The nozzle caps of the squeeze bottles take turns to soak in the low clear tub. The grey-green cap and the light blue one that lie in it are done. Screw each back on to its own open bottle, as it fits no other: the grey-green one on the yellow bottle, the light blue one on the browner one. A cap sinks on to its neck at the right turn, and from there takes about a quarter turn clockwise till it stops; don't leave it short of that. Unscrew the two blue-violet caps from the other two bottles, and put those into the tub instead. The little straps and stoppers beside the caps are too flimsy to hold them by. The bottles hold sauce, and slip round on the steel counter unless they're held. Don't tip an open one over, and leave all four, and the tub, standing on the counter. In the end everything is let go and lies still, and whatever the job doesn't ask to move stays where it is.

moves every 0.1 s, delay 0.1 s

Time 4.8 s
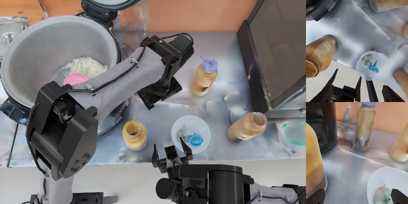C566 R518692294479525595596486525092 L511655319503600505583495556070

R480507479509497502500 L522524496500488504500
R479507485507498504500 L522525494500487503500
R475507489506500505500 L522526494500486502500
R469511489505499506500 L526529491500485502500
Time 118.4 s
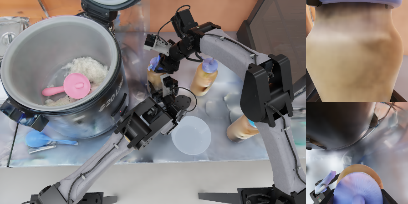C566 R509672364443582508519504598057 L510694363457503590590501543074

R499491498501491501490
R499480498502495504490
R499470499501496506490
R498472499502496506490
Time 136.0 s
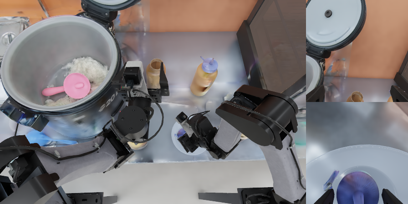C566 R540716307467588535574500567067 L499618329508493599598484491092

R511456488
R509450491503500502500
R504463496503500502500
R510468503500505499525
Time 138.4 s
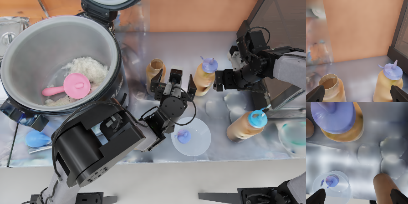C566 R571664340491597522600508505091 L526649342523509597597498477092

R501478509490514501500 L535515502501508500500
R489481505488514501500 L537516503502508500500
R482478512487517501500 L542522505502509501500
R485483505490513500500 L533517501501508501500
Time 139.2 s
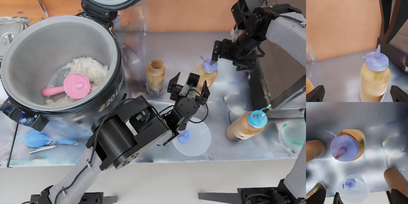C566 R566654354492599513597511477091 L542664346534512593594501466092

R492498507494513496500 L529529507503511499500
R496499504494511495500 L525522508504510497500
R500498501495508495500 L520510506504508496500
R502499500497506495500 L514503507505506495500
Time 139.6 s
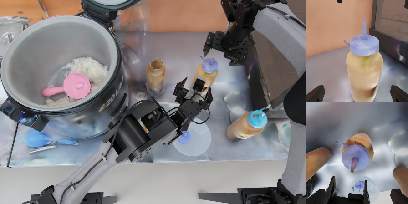C566 R561655360493599510594510467091 L549678348542515589590503457092

R503498499498505495500 L512499508505506495500
R502498502499504496500 L511500507506505495500
R501497503500503496500 L509502506505505495500
R501498502500502496500 L509501504505504495500
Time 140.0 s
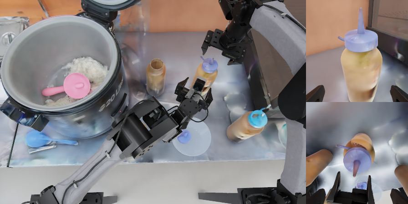C566 R561655362493599510592510463091 L551681350546514588589502454092

R502498500499502496500 L508497503505504495500
R502498499499501496500 L507495503505503496500
R502498498499501496500 L506496504504503496500
R503498497499501496500 L505497505504503496500
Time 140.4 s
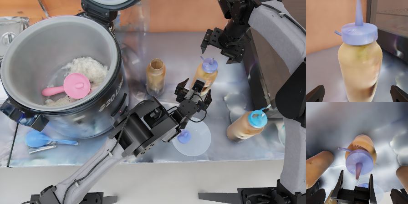C566 R560655363493599510592510462091 L552684350548515587587502452092

R503497497499501496500 L504497504504502496500
R503497497499501496500 L504496502504502496500
R502498498499501496500 L505493501504502496500
R502499498499501497500 L506491501505502496500
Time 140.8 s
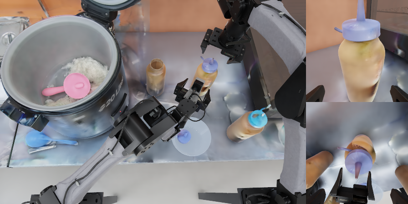C566 R560655362495599510592508462091 L551686351548515586587502451092

R502500498 L506491502505501495500
R502501499 L506491501505501495500
R501500500 L504492501504501496500
L503494500502501498500
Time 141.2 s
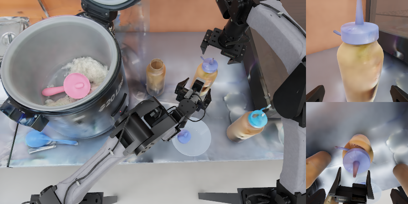C566 R561655362497600509592506461091 L552685351549512586587502450092

L502495500
L502498500
hold
hold
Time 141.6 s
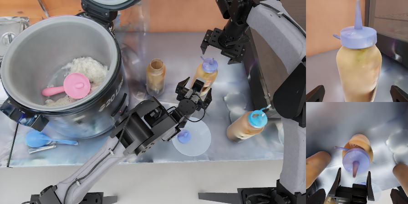C566 R561655362497600509592506461091 L553684351550510586587501450092

hold
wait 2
R500508502500499500500 L503503503500502500500
R500516504499499500500 L505504507501503499500
R500524505498498499500 L507506510501504499500
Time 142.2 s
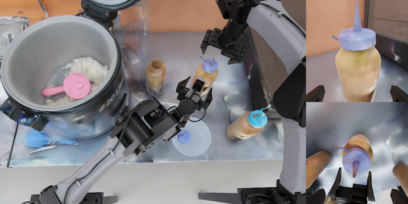C566 R561655362498600508592505461091 L554683352551509586586501449092

R499530507497498499500 L505509511501505499500
R499529508 L504510511501505500500
R498524511500498500500 L505511510500505501500
R498518511501498500500 L505511508500505501500
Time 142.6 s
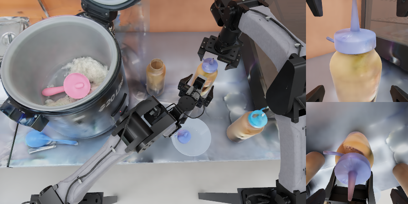C566 R561665361500600502592501461091 L556685355555506584584500445092

R498518511501498500500 L506512506499505501500
R499518510500498500500 L504514506498505502500
R499517509 L503517506498504503500
R499514509501497500500 L503518506498504503500
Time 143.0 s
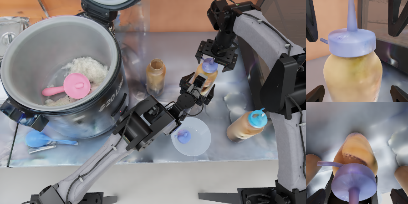C566 R561671363500600499592499461091 L558685357559503581581499441092

R500511507 L502519507498504504500
R500507506501498500500 L502520506497504504500
R500503505 L502520506497503504500
R500501505 L502520507497503504500
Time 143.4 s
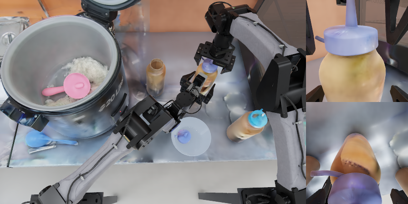C566 R561674363501600498592498461091 L559687359562501579579499438092

R500500504 L503520506497503504500
R500501503 L503521506496504504500
R500501503 L502522506496504504500
R500501503 L502520504496503504500
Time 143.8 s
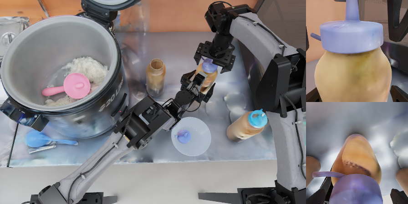C566 R560674363501600498592499461091 L561689362564500577577499436092

R500501503 L501520503496503504500
R500501503 L501519504496502504500
R500501503 L501515503497502503500
R500501502 L500512502497501503500
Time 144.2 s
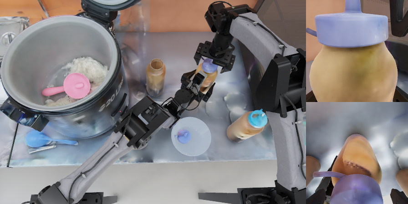C566 R560674364501600499593499462091 L561691363565500576576499435092

R501501502 L499511501497501503500
L499511501497500503500
L499511501497500503500
L499511501497500503500
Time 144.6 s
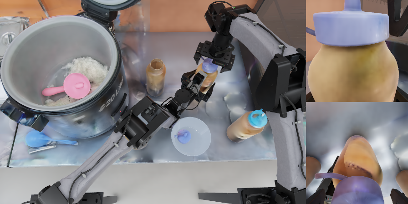C566 R560674364501600499593499463091 L561691363566499575575499434092

L499511501497500503500
L499511501497500503500
L499511501497500503500
L498510501498500503500
L498507500
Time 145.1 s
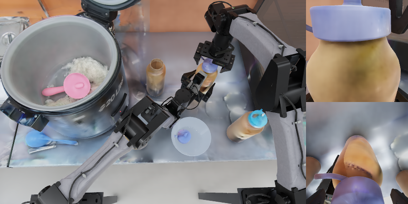C566 R560675364501600499593499463091 L562692363566501575575499434092

L499504500
L499500500
L499499500
L499498500
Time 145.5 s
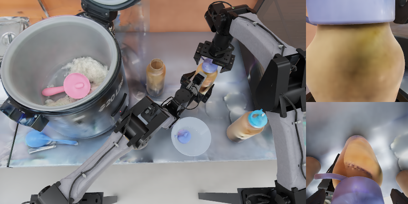C566 R560675364501600499593499463091 L561694363566503575575500434092

L500498500
R500500500500500500460 L500499500500500499460
R500500500500500500460 L500498500500500499460
R500500500500500500460 L501499499500500499460
R499500500500500500460 L501499499500500499460
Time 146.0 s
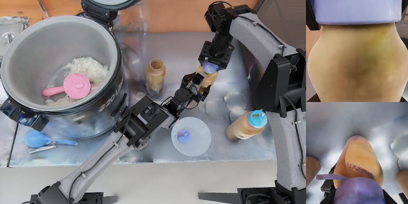C566 R560675364501600499593499463056 L561694363566503575575500434074

R499499500500500500460 L501499499500500499460
R500500500500500500460 L501499499500500499460
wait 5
R500500500500478500490
R500499500500456500490
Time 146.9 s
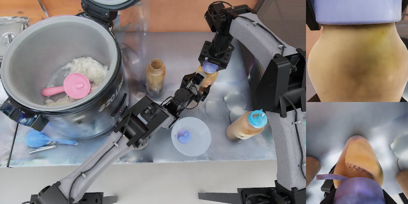C566 R560675364501600499593499464056 L561694363566503575575500434074

R500500500500437500490
R500500499500426499490
R499500499500420499490
R499500499500419499490
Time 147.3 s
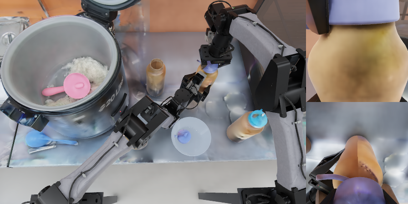C566 R560675364501600500598499517056 L561694364566503575575500434074

R500500499500419499490
R500500499500419499490
R500496499500441499490
R500493499501463500490
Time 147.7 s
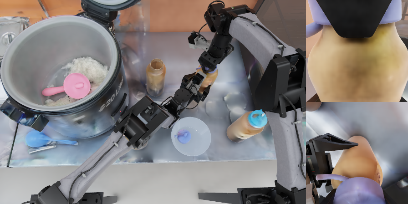C566 R560675364501600500560500580056 L561694364566503575575500434074

R500482499502481501490
R500471500503490501490
R500471499503495501490
R500472499503497501490
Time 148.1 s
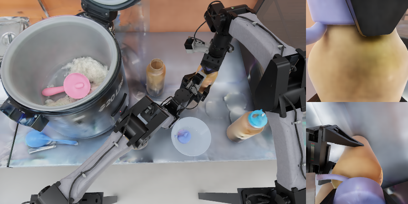C566 R560674364501600500540500591056 L561694364566503575575500434074

R500475499503498501490
R500476499503499501490
R500476499503499501490
R500476499503499501490
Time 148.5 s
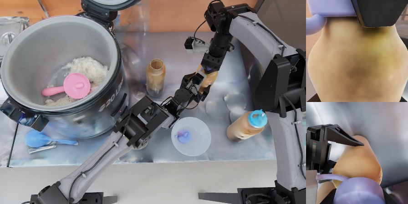C566 R560673364501600500539500592056 L561694364566503575575500434074

R500477499503499501490
R500481500
R500491499
R500501497
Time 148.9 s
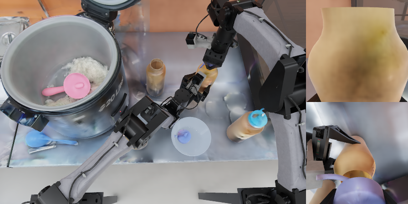C566 R560667365500600504538496592056 L561694364566503575575500434074

R500506496
R500506496
R500506497
R500506498
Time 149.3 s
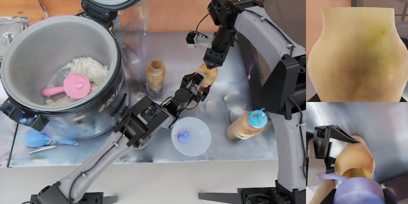C566 R560666365500600504538497592056 L561694364566503575575500434074

R500506498
R500505498
R500505499
R501505499
R501505499
R500505499
R500505499
R500505499
R500505499
R500505499
R500505499
R501502500 L499499501500500500519
R500499500 L500499500500500500519
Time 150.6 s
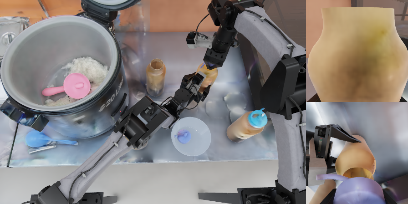C566 R560666364500600503538497592056 L561694364566503575575500434074

R500495500501500500490 L497493495499497501517
R500490501 L494487490499495502500
R500486501502500501490 L489478486498492502500
R500482501503500501490 L493457485500490500500
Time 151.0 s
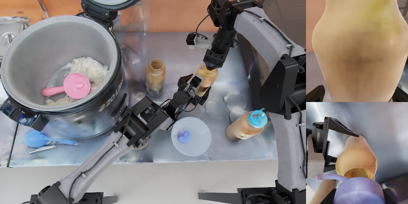C566 R560667364500600502538498592056 L557699361564509576576500435091

R499478502504500501490 L495434485502487497500
R499474502504500501490 L493424484503484496500
R499474502504500502490 L492436490503485496500
R499471503505500502490 L486445490502485497500
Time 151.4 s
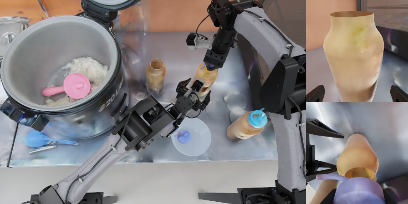C566 R560667363500600501538499592056 L555690353557513581581502442092

R498468505506500502490 L478454488500484499500
R498466506507500502490 L472455484498483502500
R498466506507500502490 L481457490499487500500
R498466506507500502490 L481453491500488499500
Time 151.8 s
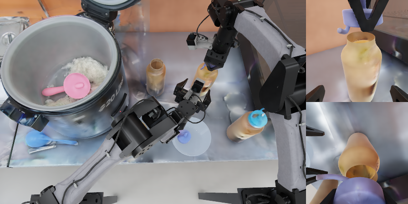C566 R561666363501600500538499592056 L550680348547514587588502452092

R498464506507500503490 L475459491499488500500
R498462507508500503490 L466463487497487502500
R498465506508500502490 L475469490498490502500
R498466506508500502490 L474468492499490502500
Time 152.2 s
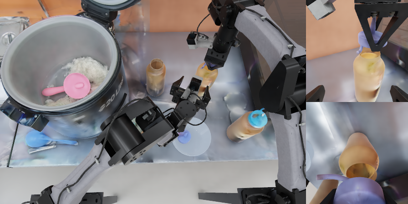C566 R561665363501600501538499592056 L544668345540512591592501460092

R498465506508501503490 L470469492499490502500
R498465506508501503490 L462468490498489502500
R498465506508501503490 L470472493499491502500
R496465506508501503490 L469469495499490501500
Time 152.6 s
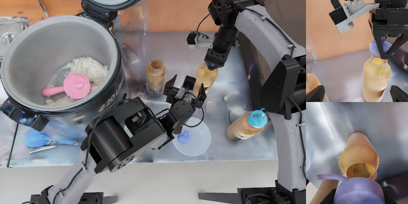C566 R561665363501600501538499592056 L537660342533511594594501466092

R494465505509501503490 L465471495499489501500
R493468504509502503490 L457471494499488502500
R495473504508502503490 L466475496499490502500
R493482500507502503490 L465474496500490502500
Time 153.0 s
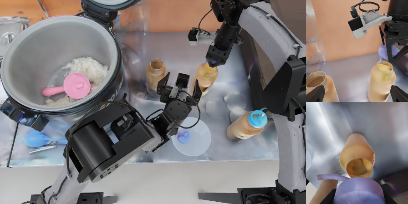C566 R561660363500600504539497592056 L530651340528509596596499472092

R489487498507502503490 L460475495499489502500
R485488497508502503490 L453473493499487503500
R484484504509502504490 L463478496499489503500
R479485497509502504490 L463477498499489503500
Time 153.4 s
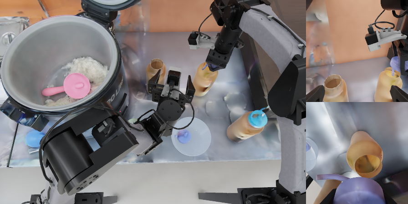C566 R560661359500600502539498592056 L521642338521507598598498479092

R476488487508503504490 L460480498499488504500
R472490476507503504490 L454479497498487505500
R470496476507503504490 L453474502499486504500
R473502480508504504490 L455475506499486505500
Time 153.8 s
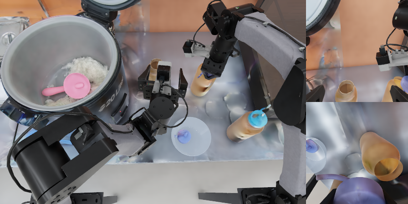C566 R555662350500600501540499592056 L513634338513504599599496487092

R477510482507505504490 L456479509499486506500
R483504494507505504490 L466491505497489507500
R485506495508505504490 L471492504497491507500
R486508492508505504490 L474491504497492507500
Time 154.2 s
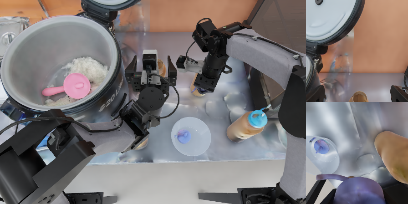C566 R551668339501600499541501591056 L504627342503501600600494497092

R487514483506504504490 L472486506498491506500
R486507491507503504490 L476487504498492506500
R486506492508504505490 L482488503498493505500
R487507490508505505490 L487489503499495505500
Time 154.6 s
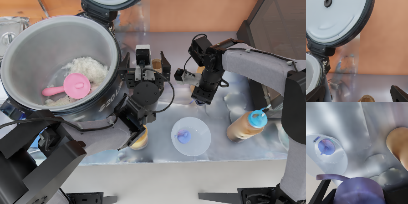C566 R550676331503600497543502590056 L499625344498502600600495502092

R489512482507505504490 L487488504499495505500
R488507491507504504490 L487489503499496505500
R488507490507503504490 L489490501499496504500
R489507488508504505490 L491491500499497504500
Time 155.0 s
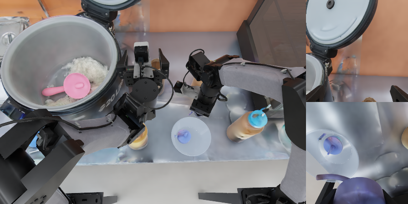C566 R550682322503600496545502589056 L497624345496501600600495504092

R491511478507504504490 L492491499499497504500
R490506486506503504490 L492492499499497504500
R489505488507503505490 L492491499499497504500
R490505489507503506490 L492492500499497504500
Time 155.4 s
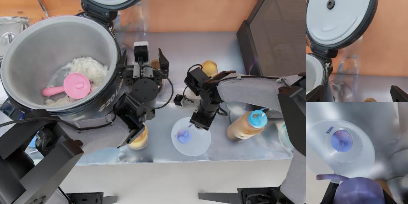C566 R550687312504600495547503588056 L497623345496502600600496504092

R492507483506502505490 L494495500499498503500
R490504489506502505490 L497501500498499502500
R489501494506502505490 L499504500
R489499498507502506490 L500503500
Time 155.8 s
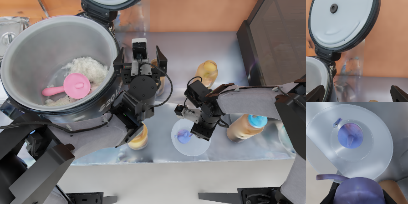C566 R552692304505600494547503588056 L495621345494502600600499506092

R491498497506502505490
R491498497505501505490
R491498499505501505490
R491497500505501505490
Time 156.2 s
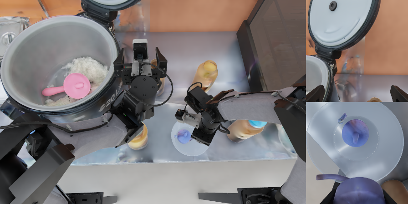C566 R552693300505600495547502588056 L495622345494503600600500506092

R490496502505501505490
R490495502505500504490
R490495501504500504490
R491495500504500504490
